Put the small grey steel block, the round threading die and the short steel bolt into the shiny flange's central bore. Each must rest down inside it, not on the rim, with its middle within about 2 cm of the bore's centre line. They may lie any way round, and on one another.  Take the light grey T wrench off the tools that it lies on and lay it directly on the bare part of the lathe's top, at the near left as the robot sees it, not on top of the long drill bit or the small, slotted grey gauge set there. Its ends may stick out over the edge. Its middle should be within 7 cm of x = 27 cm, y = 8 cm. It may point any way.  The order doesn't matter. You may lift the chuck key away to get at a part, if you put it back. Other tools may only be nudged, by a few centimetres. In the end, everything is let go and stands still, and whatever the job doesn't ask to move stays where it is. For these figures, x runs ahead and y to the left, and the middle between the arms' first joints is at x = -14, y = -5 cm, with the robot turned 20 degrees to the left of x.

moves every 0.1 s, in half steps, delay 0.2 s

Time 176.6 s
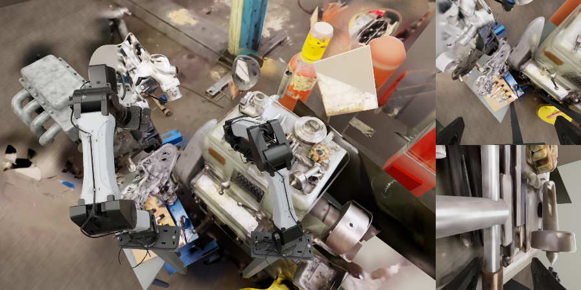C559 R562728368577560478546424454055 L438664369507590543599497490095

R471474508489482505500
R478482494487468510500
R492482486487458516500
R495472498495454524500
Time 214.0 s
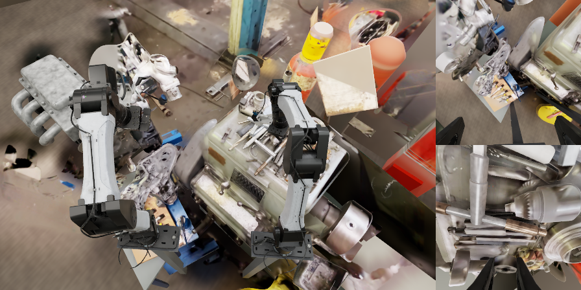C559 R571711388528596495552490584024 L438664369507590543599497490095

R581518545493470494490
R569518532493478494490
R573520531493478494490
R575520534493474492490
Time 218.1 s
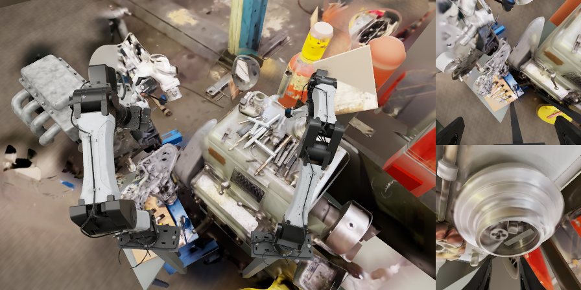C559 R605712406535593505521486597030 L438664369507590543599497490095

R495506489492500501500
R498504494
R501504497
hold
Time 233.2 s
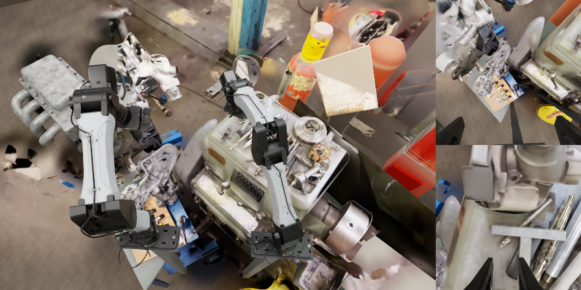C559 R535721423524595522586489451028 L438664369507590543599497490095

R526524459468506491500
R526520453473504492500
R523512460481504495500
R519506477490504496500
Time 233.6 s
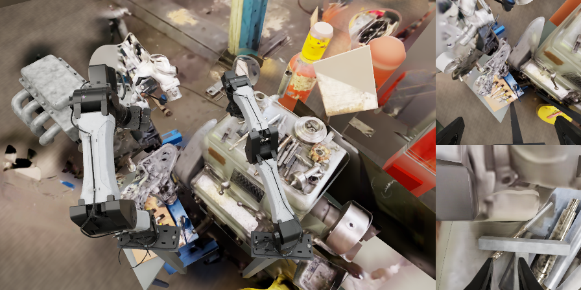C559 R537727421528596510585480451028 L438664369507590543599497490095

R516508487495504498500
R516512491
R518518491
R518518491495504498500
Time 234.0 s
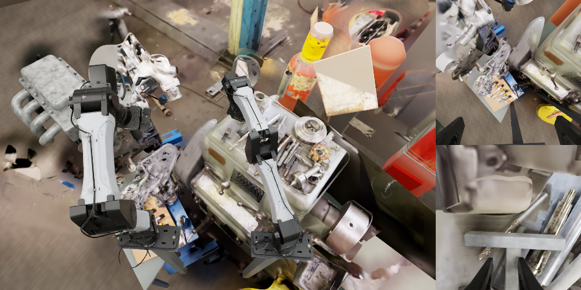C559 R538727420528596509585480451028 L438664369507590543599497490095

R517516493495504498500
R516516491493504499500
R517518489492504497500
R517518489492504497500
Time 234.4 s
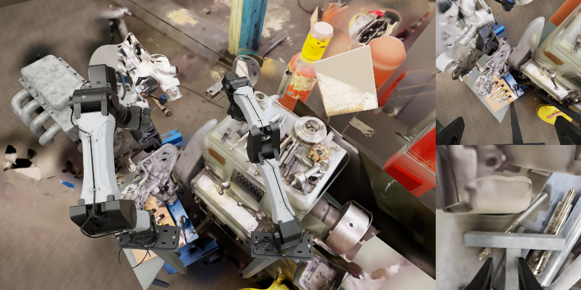C559 R538727420528595510585480451028 L438664369507590543599497490095

R517518489492504497500
R517516489492504497500
R515516489493502499500
R514516492495502498500
R514516492495502498500
R514516492493502499500
R514516492493502499500
R514516492493502499500
R511516491492502497500
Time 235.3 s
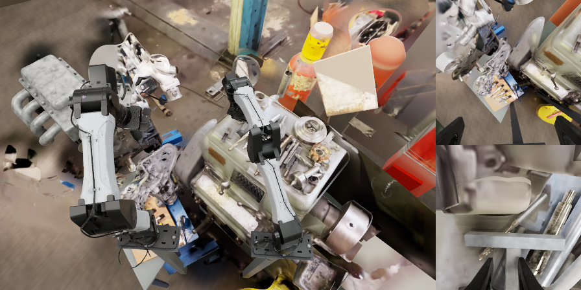C559 R538727421528596510585481451028 L438664369507590543599497490095

R509516490492502497500
R509516490492502497500
R509516490493502499500
R507516491495502498500
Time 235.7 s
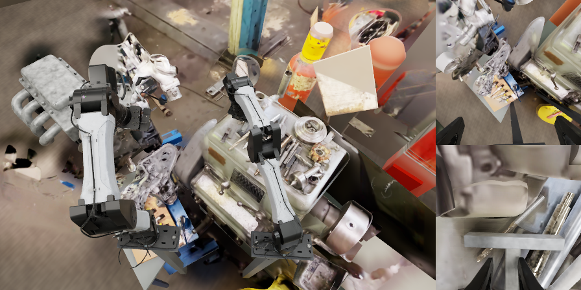C559 R539727421528596510585480451028 L438664369507590543599497490095

R507516491495502498500
R505500491498500494500
R501484493503500492500
R498482490508498488500
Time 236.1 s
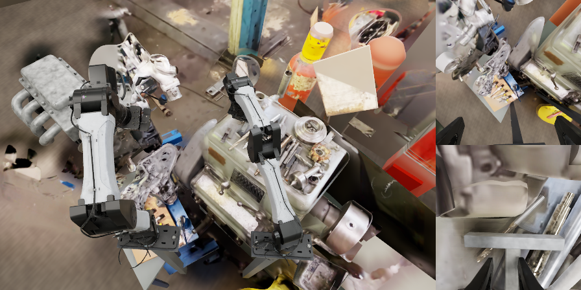C559 R539727421528595510585480451028 L438664369507590543599497490095

R497480486512496487500
R491478484516496487500
R486476486520496490500
R485476489515496494500
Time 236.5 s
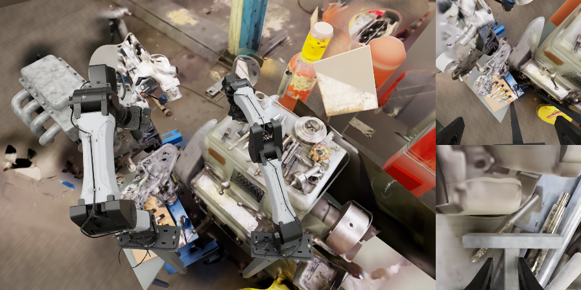C559 R539726419533593514584477451028 L438664369507590543599497490095

R482454514521498498500
R483440516519498499500
R485440515517498499500
R483440516517498499500
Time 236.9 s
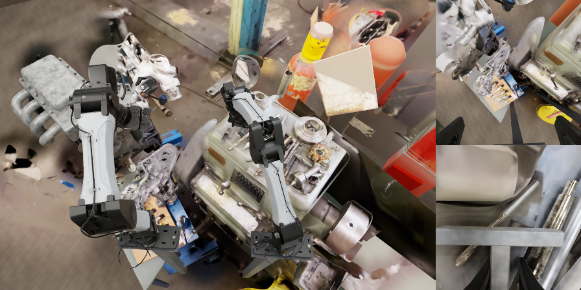C559 R540731416536592512583474451028 L438664369507590543599497490095

R483440516517498499500
R485440515517498499500
R485444515516498502500
R490454513514498503500
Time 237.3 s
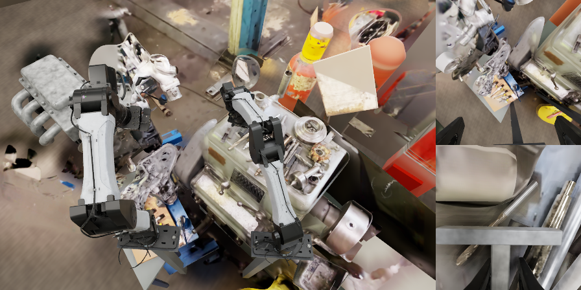C559 R539728416537592515583474451028 L438664369507590543599497490095

R495474509508500503500
R500498504
R500512500
R500516500
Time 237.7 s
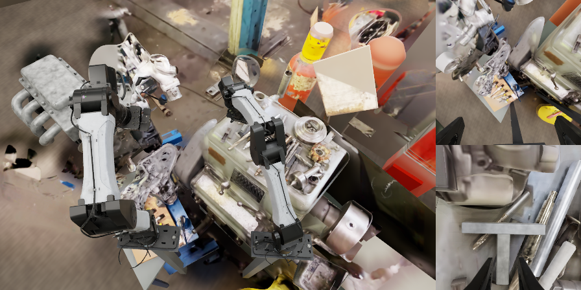C559 R538722418536591521584478450028 L438664369507590543599497490095

R500516500
R500516500
R500514500
R500514500
R500514500
R499514498
R499514498
R499510498
R499506498
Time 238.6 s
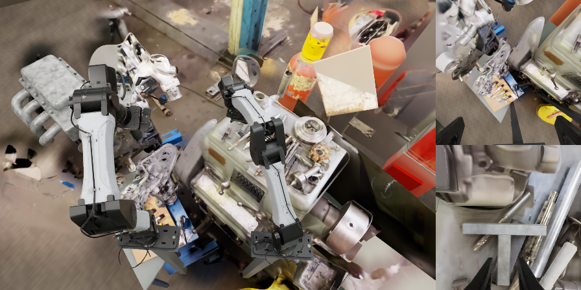C559 R538722418536591520584478450028 L438664369507590543599497490095

R499504498
hold
hold
hold
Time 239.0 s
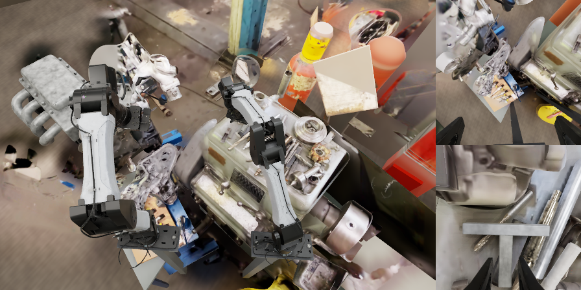C559 R538723418536591520584478450028 L438664369507590543599497490095

hold
R504508500503500497500
R508516503505502496500
R510518503506502493500
R511510506507502495500
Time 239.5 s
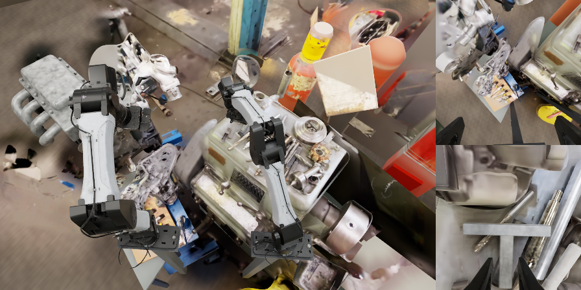C559 R538725417536591520584478450028 L438664369507590543599497490095

R513506510507502495500
R515504509507502495500
R514506507505502496500
R517510506502502495500
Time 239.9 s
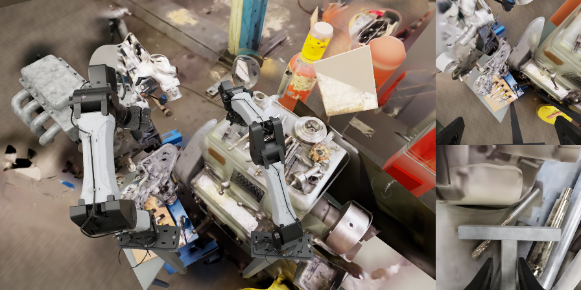C559 R538728418536591521584479450028 L438664369507590543599497490095

R515506505
R514506503
R511504500
R509504501
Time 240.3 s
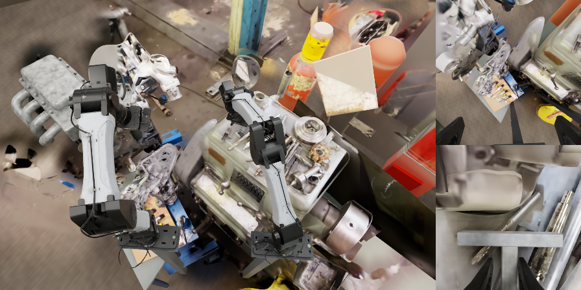C559 R539728419536591522583479449028 L438664369507590543599497490095

R510504498
R508504499
R508504499
R506502500
R504502498
hold
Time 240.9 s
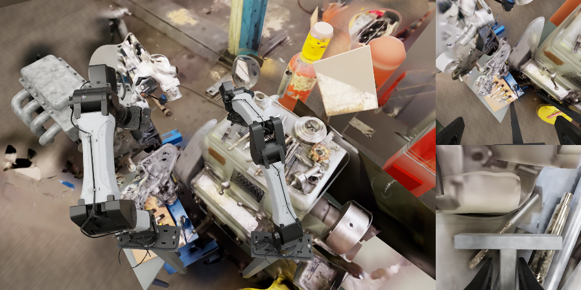C559 R539729419537590522583478448028 L438664369507590543599497490095

hold
hold
hold
R500500500500498500472
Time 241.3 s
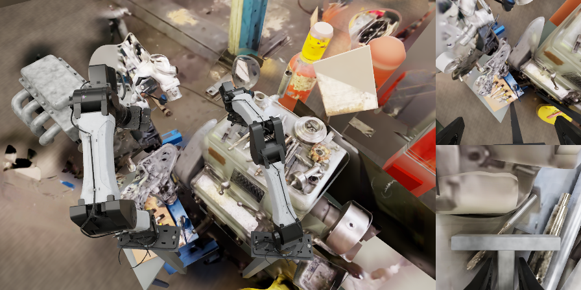C559 R540729419538590522583477448028 L438664369507590543599497490095

R500500500500498500472
R500500500500498500485
R500500500500500500485
R500500500500500500485
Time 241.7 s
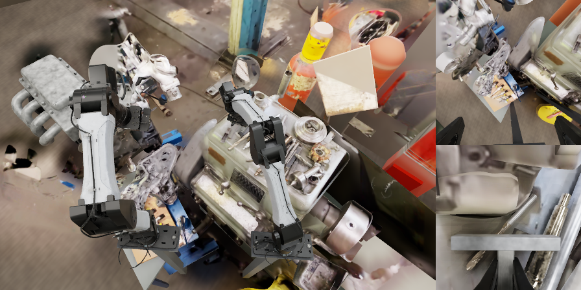C559 R540729419538590522583477449016 L438664369507590543599497490095

R497472499
R496446502
R496446502
R495454504
R497472499
R499478498
R499478503
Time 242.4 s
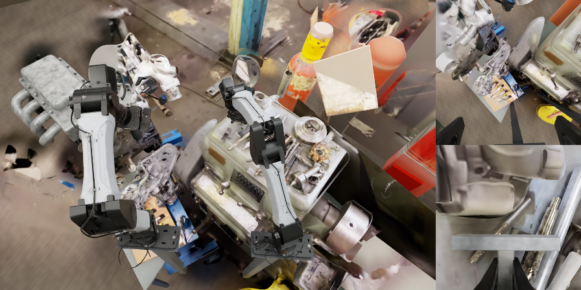C559 R540725419539590521583476449016 L438664369507590543599497490095

R497478503
R496478506
R496482506
R498486505
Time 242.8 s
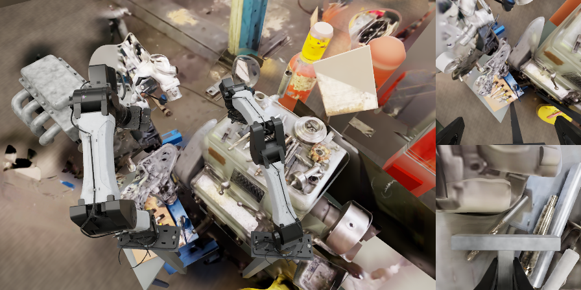C559 R540724419539590521583476449016 L438664369507590543599497490095

R499492503
R500496500
R500494500
R500496500
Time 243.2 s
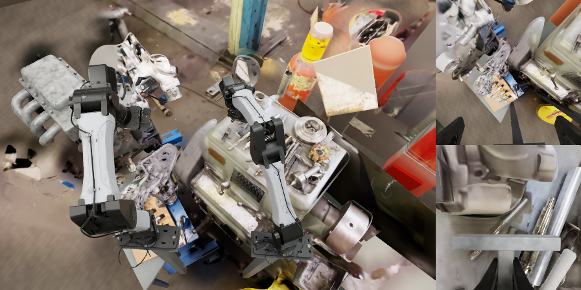C559 R540723419538590521583477449016 L438664369507590543599497490095

R500496500
R500496500
R500496500
R500496500
R501496502
R500496500
R500496500
R478498500506498504490
R457500500509498507490
R429500501515496511490
R404498503519494516490
R421494502517496515490
R421494507518498517490
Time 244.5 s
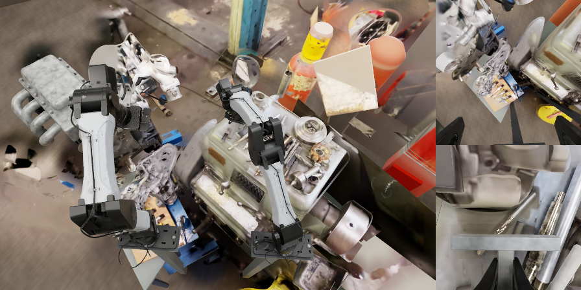C559 R531725418536590526584481450016 L438664369507590543599497490095

R425496507519500516490
R438498506517500515490
R439504503514498514490
R441506505512498513490
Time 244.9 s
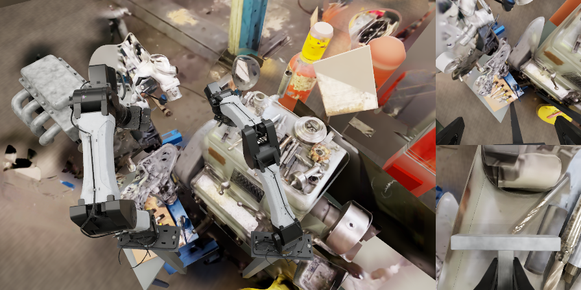C559 R523725418531589532585488449016 L438664369507590543599497490095

R451506507511500511490
R464514506508500510490
R476522505505500507490
R486524502
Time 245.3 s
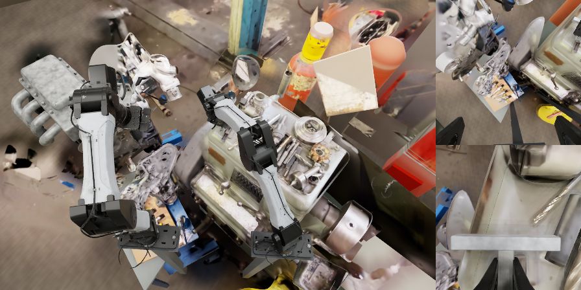C559 R516726418528589537586494450016 L438664369507590543599497490095

R489524500
R490528497
R490526497
R492522497
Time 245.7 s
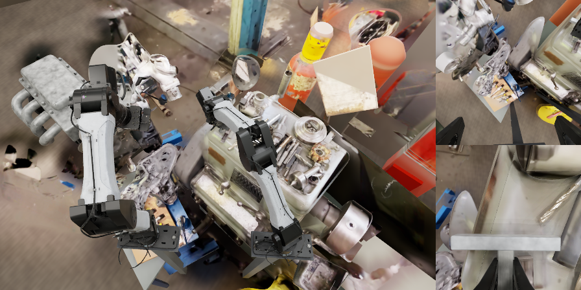C559 R516729418528589537586494449016 L438664369507590543599497490095

R492518497
R493518494
R490508497
R491508499
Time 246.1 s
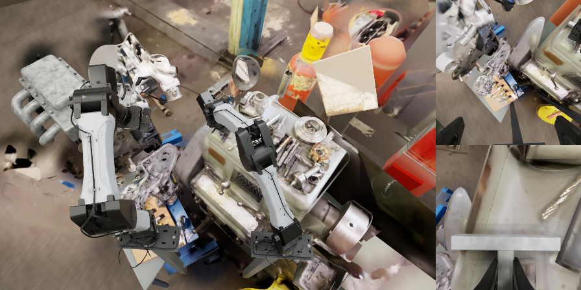C559 R517731417528588537586495449016 L438664369507590543599497490095

R491508499
R491508499
R491508499
R491508499
R490508497
R492508497
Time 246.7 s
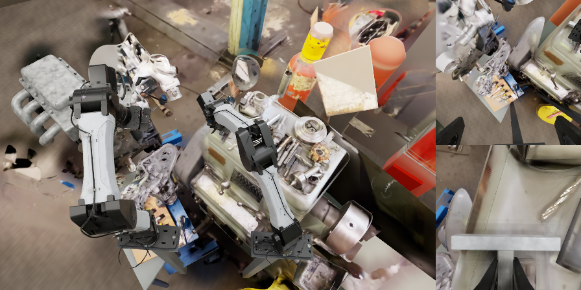C559 R517731417527588538586496449016 L438664369507590543599497490095

R494508496
R494508496
R496508495
R496506495
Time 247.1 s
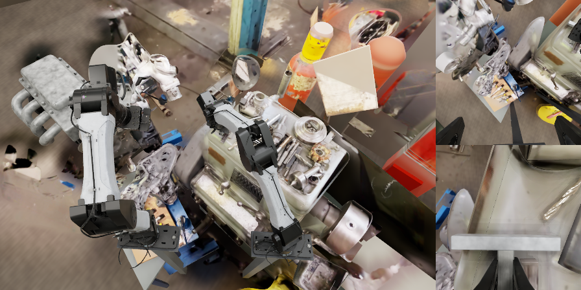C559 R516731417526588539586497449016 L438664369507590543599497490095

R498506496
R500506496
R500506496
R500506496
R500506496
R500506496
R501506497
R503506497
R503506497
R503506497
R503504497497500499514
R503504497497500499508
R503502497497500499506
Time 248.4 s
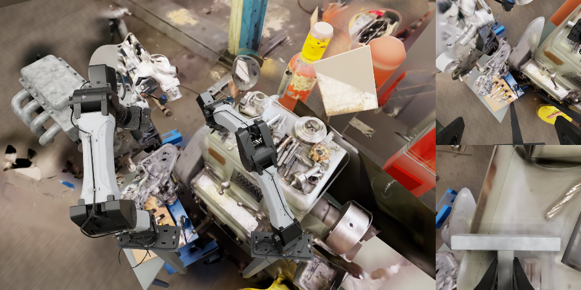C559 R515732417526589538586497450021 L438664369507590543599497490095

R503500503
R502482504
R501466502
R494438496
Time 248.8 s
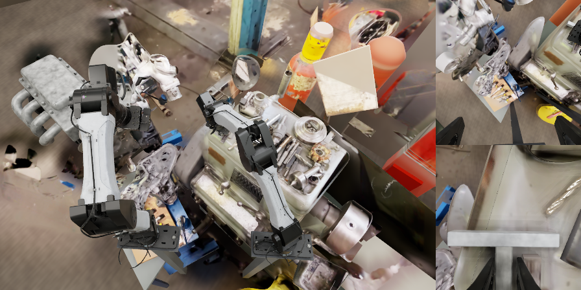C559 R515732416526589537586496450024 L438664369507590543599497490095

R488410492
R484386487507500501500
R484368483510500503500
R491384489510502503500
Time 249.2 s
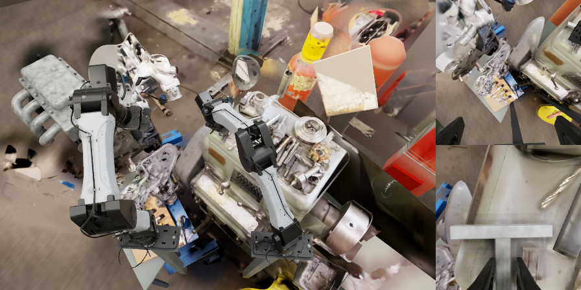C559 R514727413527590534587493451024 L438664369507590543599497490095

R497410499512504502500
R504440505509504501500
R509460505506504500500
R506460508509502501500
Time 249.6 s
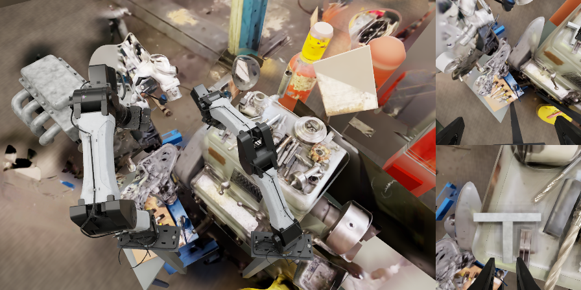C559 R512719411526590534587493451024 L438664369507590543599497490095

R505460511512502502500
R505464511512502502500
R505466511510502503500
R502474510507502501500
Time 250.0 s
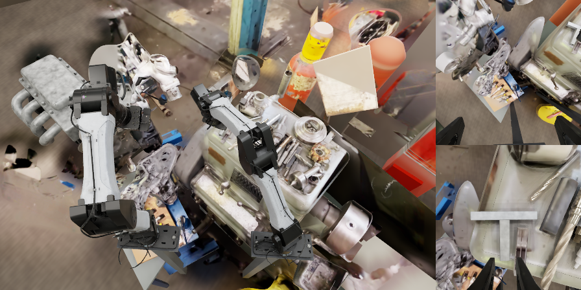C559 R512716411526590535587494450024 L438664369507590543599497490095

R501488508
R502498504
R502506499
R502506499
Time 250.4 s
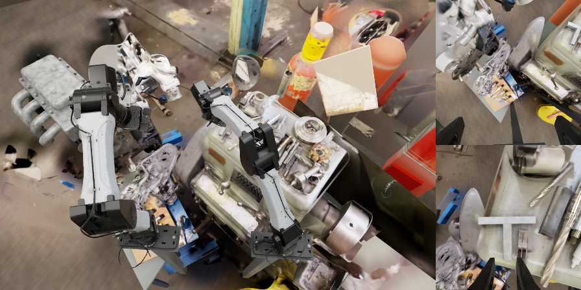C559 R512713412526589538586496450024 L438664369507590543599497490095

R502506499
R502506499
R499506498
R499506498
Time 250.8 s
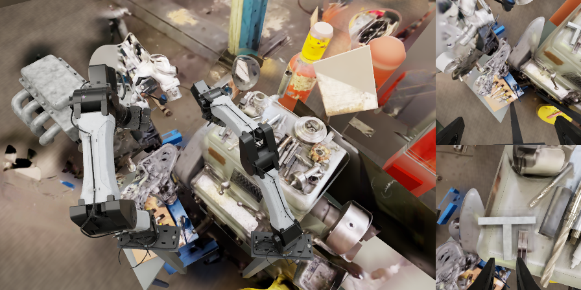C559 R512713412526589538586496450024 L438664369507590543599497490095

R499506498
R502506499
R499506498
R499506498
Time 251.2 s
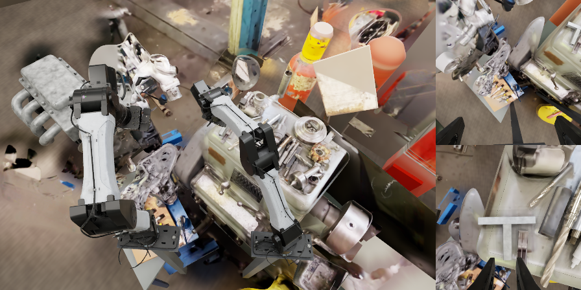C559 R512713412526589538586496450024 L438664369507590543599497490095

R499506498
R500506500
R500506500
R500504500
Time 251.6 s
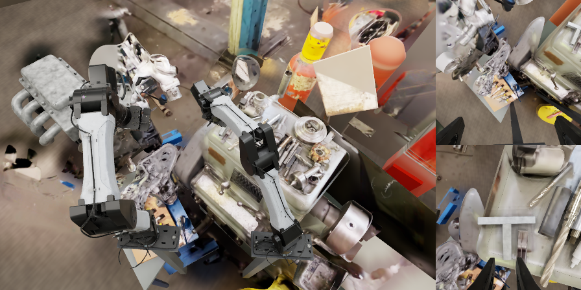C559 R512713412526589538586496450024 L438664369507590543599497490095

R500504500
R500504500
R500504500
R500504500
R500504500
done
